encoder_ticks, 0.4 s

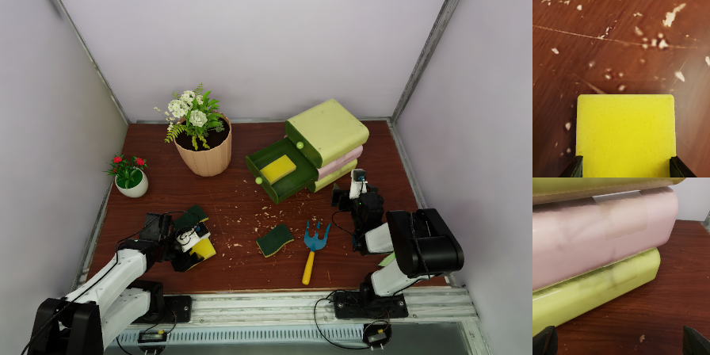R joints 3 88 11 61 3 -2, 356 -296 93, 94 0 -34, 1 -100 4, 89. L joints -8 54 14 -27 24 45, 167 208 26, 27 -46 -84, -86 -52 1, 53. Camera -157 -12 920, 56 -1 -83, -2 -100 -1
2085,3049,2173,2746,2081,2021,89,1952,2657,2213,1737,2318,2555,53

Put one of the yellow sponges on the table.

2085,3049,2173,2746,2081,2021,89,1959,2663,2192,1772,2339,2562,89
